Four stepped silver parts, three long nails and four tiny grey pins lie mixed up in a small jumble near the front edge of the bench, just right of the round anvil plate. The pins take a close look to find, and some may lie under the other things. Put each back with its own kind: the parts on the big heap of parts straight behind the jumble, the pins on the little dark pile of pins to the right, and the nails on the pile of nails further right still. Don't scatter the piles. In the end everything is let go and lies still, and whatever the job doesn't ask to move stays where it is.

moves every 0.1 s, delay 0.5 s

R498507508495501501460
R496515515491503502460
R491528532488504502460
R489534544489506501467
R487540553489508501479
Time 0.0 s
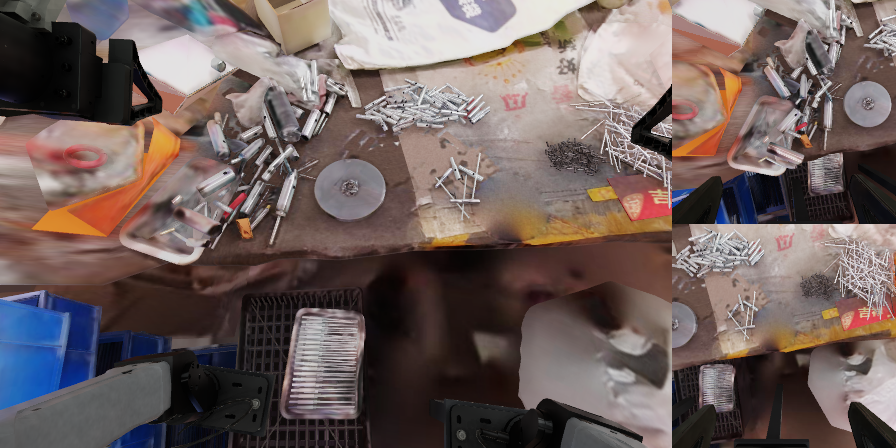C565 R574563298505590544599500489092 L439562315505588548599501487092

R488545557489509501495
R487548559490509501500
R487548559491509500500
R486549557491509500500
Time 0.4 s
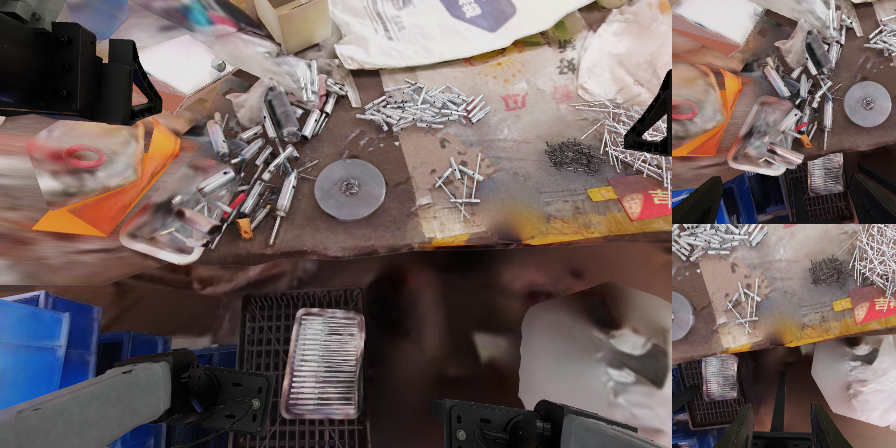C565 R571572304501595532599502490033 L439562315505588548599501487092

R486550555491508500500
R487552549491508501500
R487554542490508501500
R490547529494506501500
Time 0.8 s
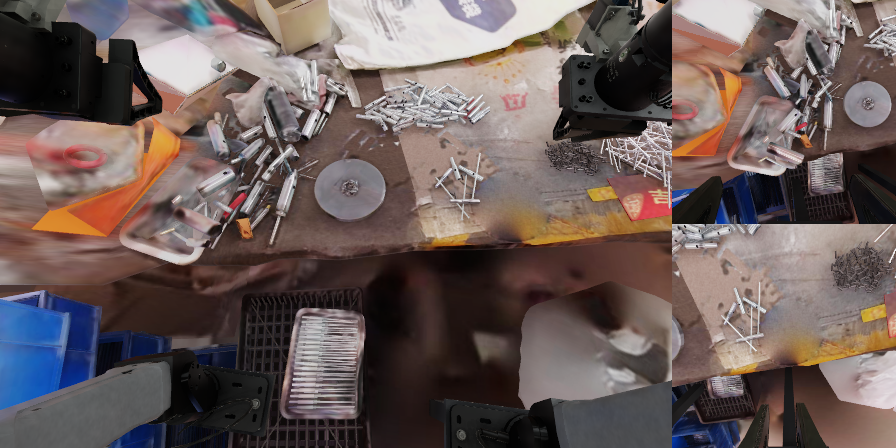C565 R566591322501599514599501485020 L439562315505588548599501487092

R491542519499504500500
R493527506502503500500
R494521493
R496511491
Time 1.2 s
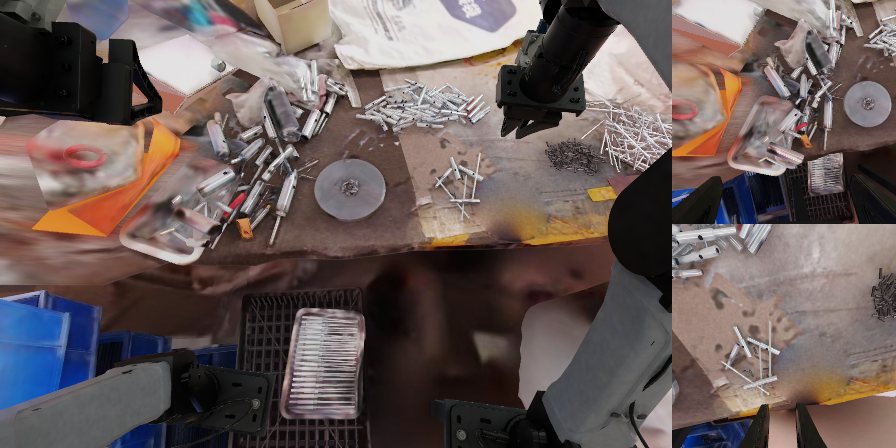C565 R561614340500600497598499479020 L439562315505588548599501487092

R497496497
R497485505506501500500
R497484505506501500500
R497483505505501500500
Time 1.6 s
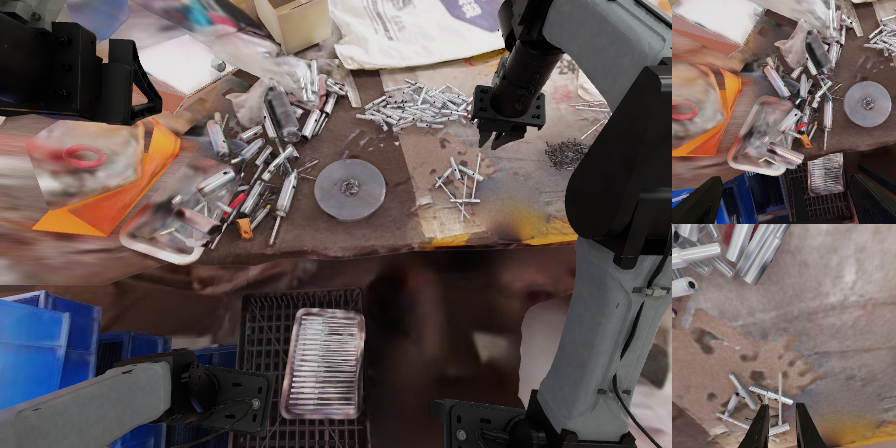C565 R559627343500600495597499477020 L439562315505588548599501487092

R497483505505501500500
R497483505505501500500
R497483505505501500500
R497483505505501500500
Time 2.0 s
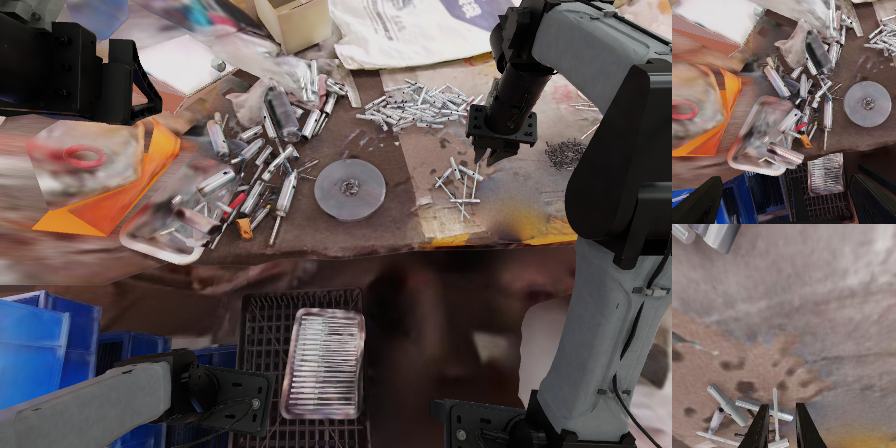C565 R559632340500600491597498476020 L439562315505588548599501487092

R497483505505501500500
R497483505505501500500
R498485505505501500500
R498490504504501500500
R499496503
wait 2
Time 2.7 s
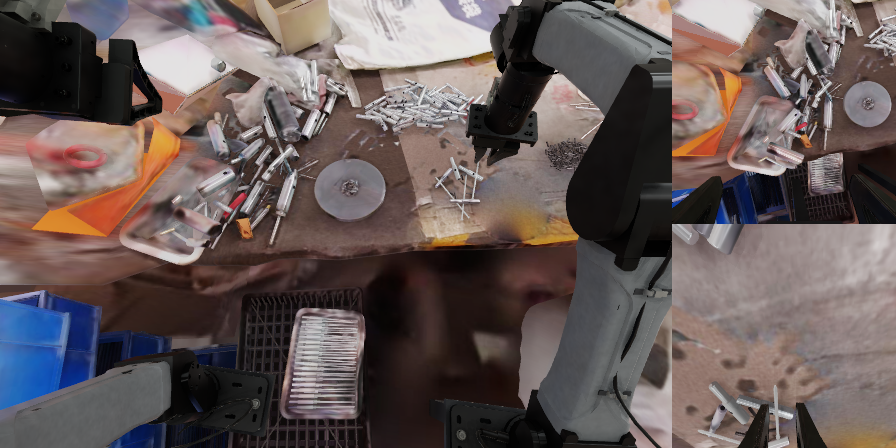C565 R559631340500600492597498476020 L439562315505588548599501487092

hold
hold
R499507501
R500514500
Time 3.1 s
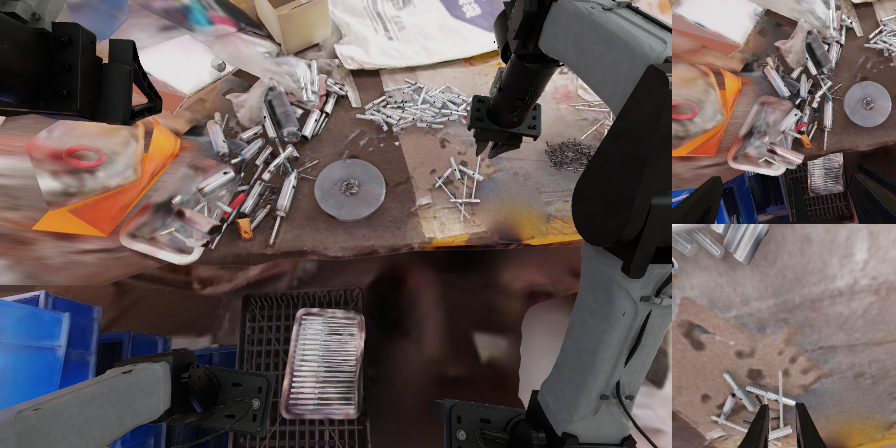C565 R559627341500600495597499475020 L439562315505588548599501487092

R500519498
R500521496
R500522496497501500500
R500524494495501500500
R500524494495501500500
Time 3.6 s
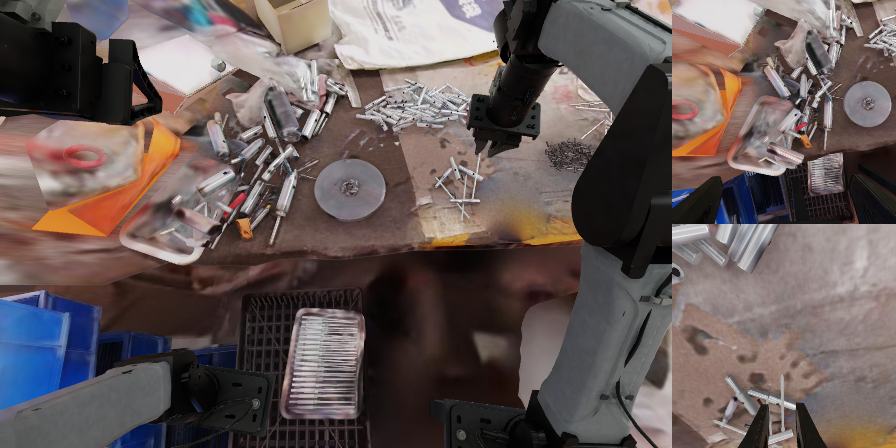C565 R559628342500600498597500475020 L439562315505588548599501487092

R500527493493500500500
R500529491492500500500
R500532490491500500500
R500532490491500500500
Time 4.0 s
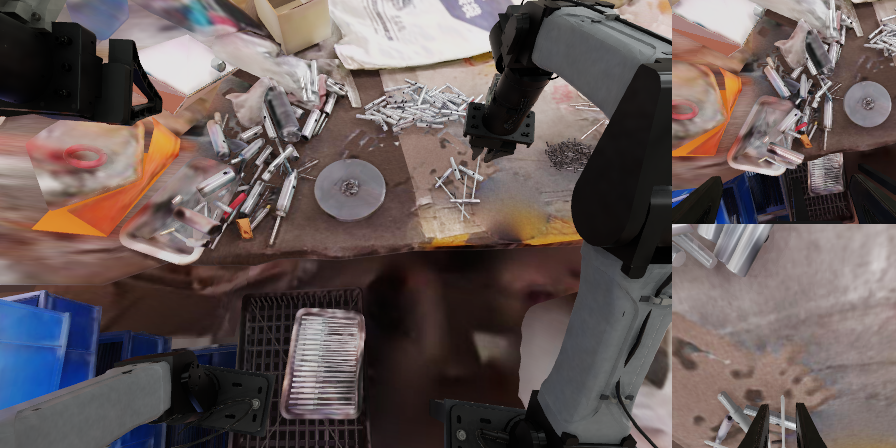C565 R559632342500600498597500475020 L439562315505588548599501487092

R500532489491500500500
R500529490492500500480
R500529490492500500480
R501528490492500500500
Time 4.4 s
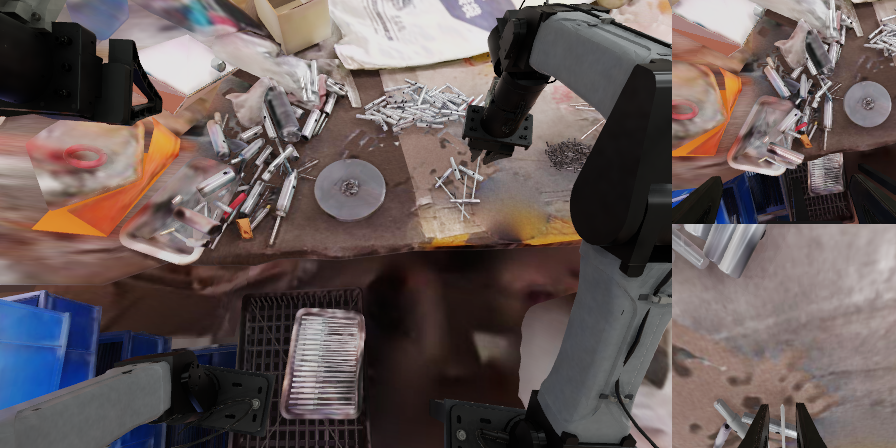C565 R559634342500600497597499474020 L439562315505588548599501487092

R501528490492500500500
R501528490492500500500
R501528490492500500500
R501528490492500500499
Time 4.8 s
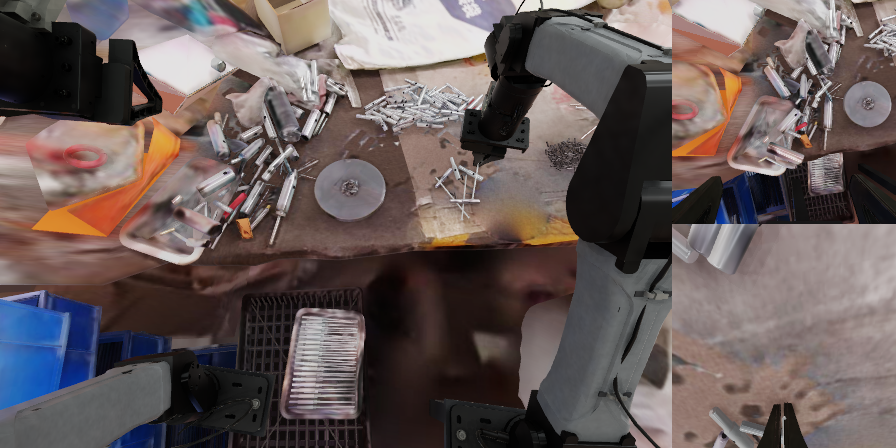C565 R558635342500600496597499474003 L439562315505588548599501487092

R501528490492500500499
R501528490492500500499
R501528490492500500499
R501510494496500500499
R501491498500500500499
R501481498
R501471499
R512463506504499500499
R523460512507497500499
R542467513508488499499
R561475513509480498499
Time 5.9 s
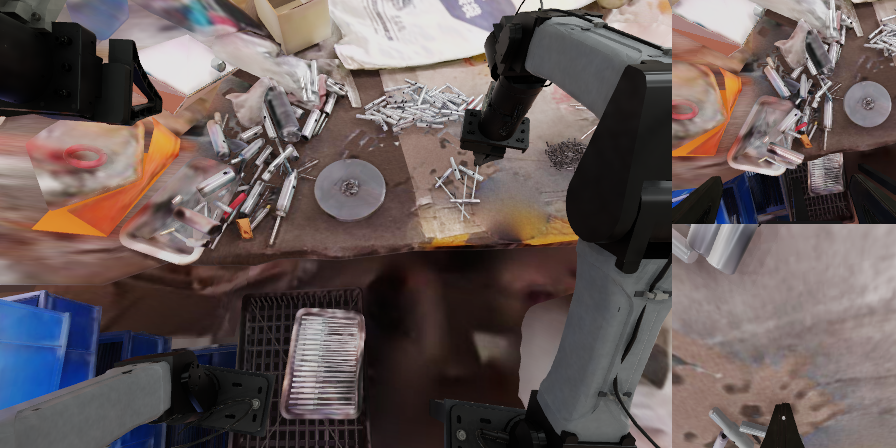C565 R558635341500600494597499474001 L439562315505588548599501487092

R572484511508469496499
R573487509508461494499
R571492511508453491499
R570497511506449489499
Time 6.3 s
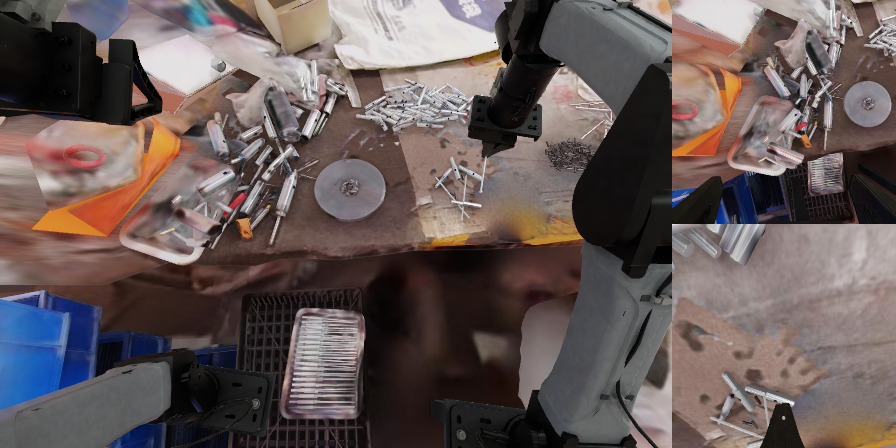C565 R561626342500600496597499476001 L439562315505588548599501487092

R571503510504447487499
R572512510502446486499
R570526507497447485499
R567533505495448484499
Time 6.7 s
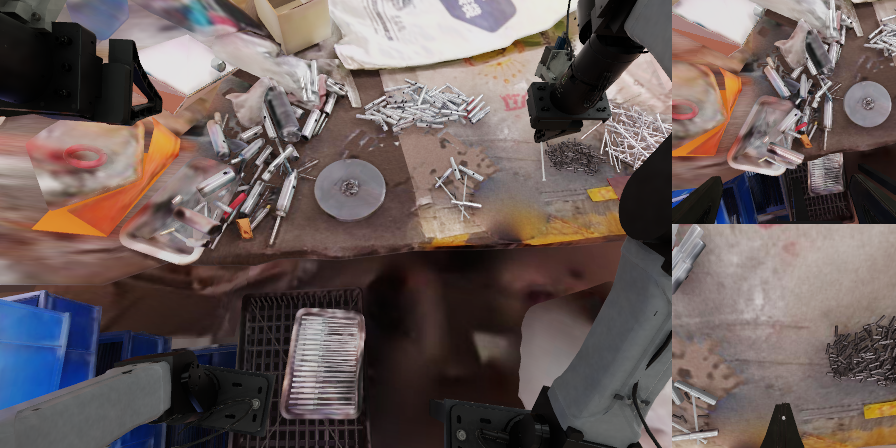C565 R585620345503600507600497504001 L439562315505588548599501487092

R557535504495451484499
R548535503495455485499
R532533501494463489499
R521533499493471493499
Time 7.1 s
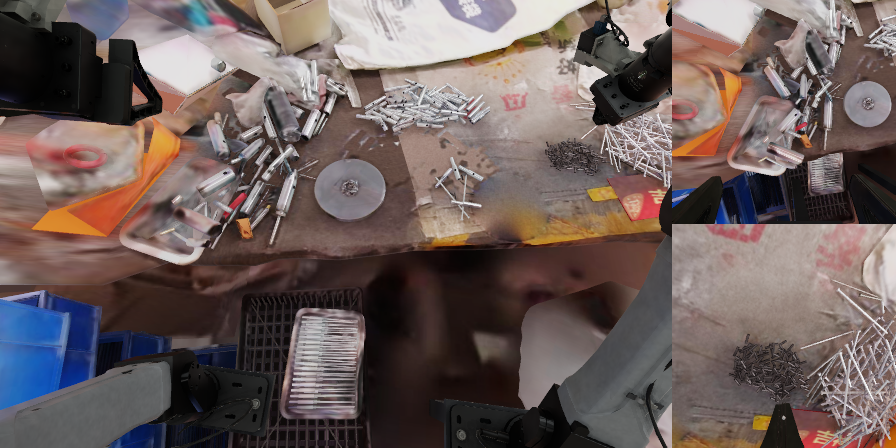C565 R605617348510598518589483542001 L439562315505588548599501487092

R512528498493481496499
R509522499495489498499
R508517499497494499514
R508515499498497500510
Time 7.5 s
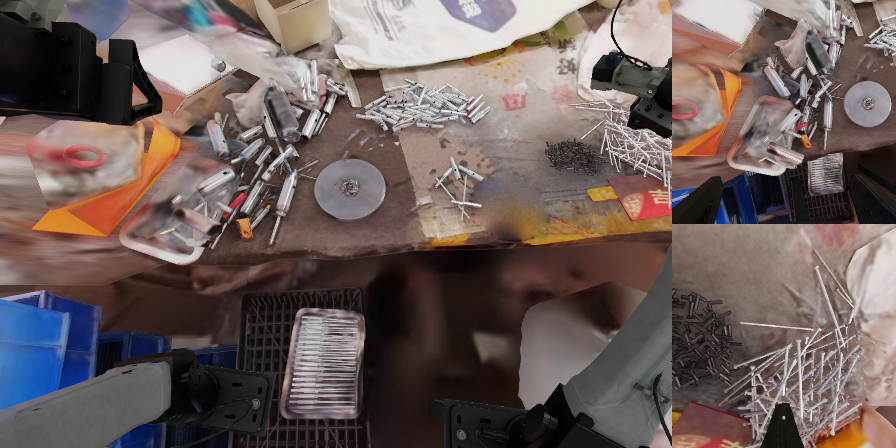C565 R622623349516596523559472575001 L439562315505588548599501487092

R504500501500497498506
R500484504502497497500
R486477500501498500511
R473469495499499502511
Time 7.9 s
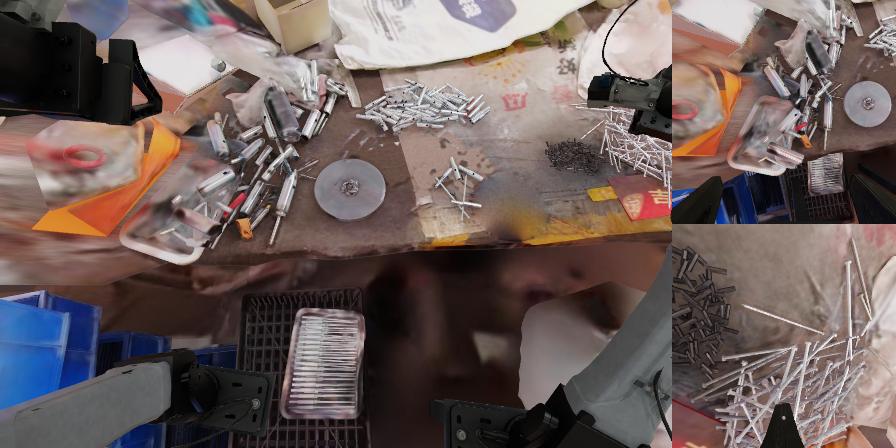C565 R625627349516596523543472586005 L439562315505588548599501487092

R450468491498502504506
R433475488497505506500
R423490482494508509500
R423501479491511510500
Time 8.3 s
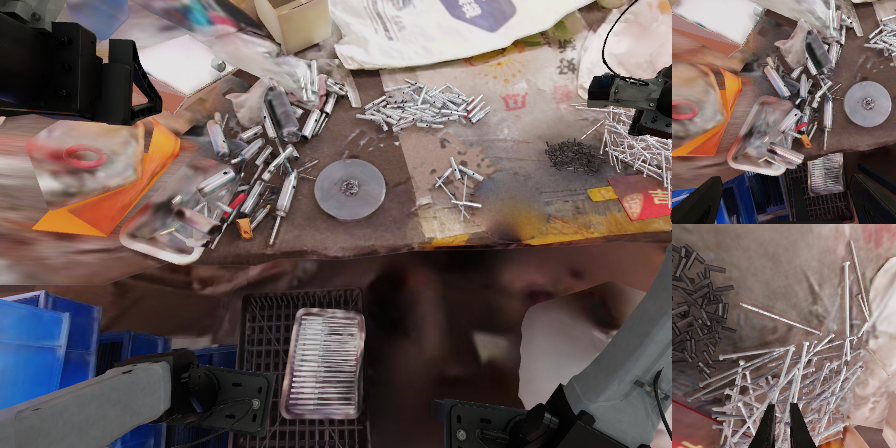C565 R624626349516596523542472586014 L439562315505588548599501487092

R425509477489513509500
R426512478489515508500
R428514479489515506500
R431515479489515505500
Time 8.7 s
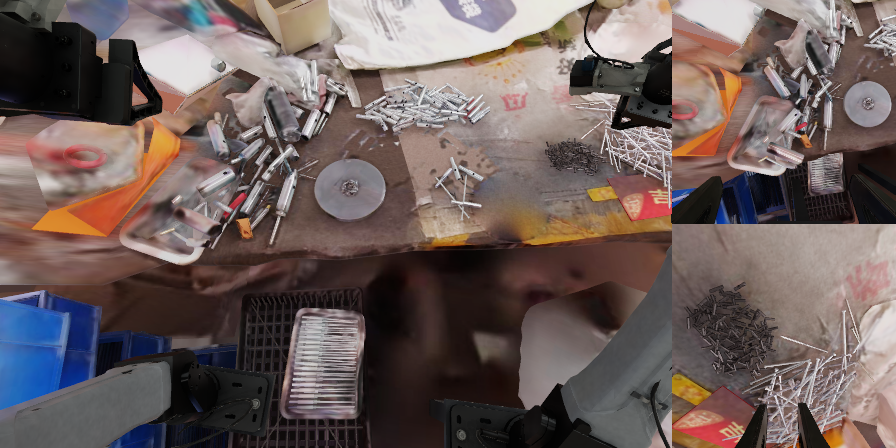C565 R607616347512597521542476587022 L439562315505588548599501487092

R444518481490515503500
R455521483492515502500
R474521487494512501500
R486519491496509501500
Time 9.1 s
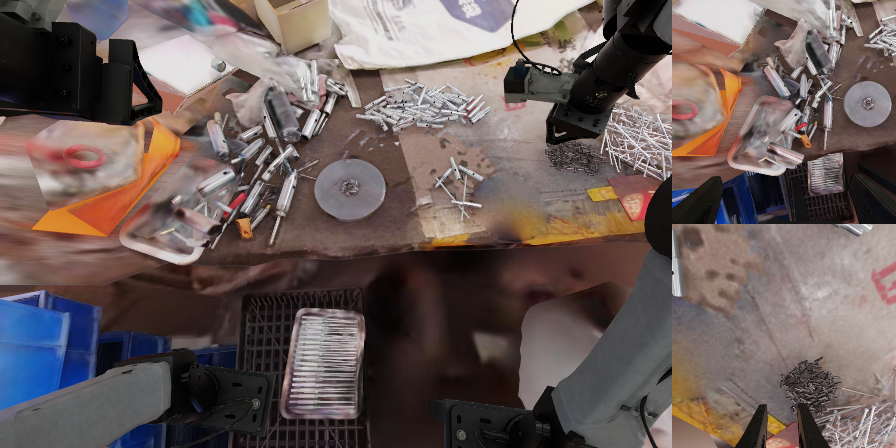C565 R580618340505599509550490586022 L439562315505588548599501487092

R496512496498506500500
R500508496498504500500
R500505497
R500505498
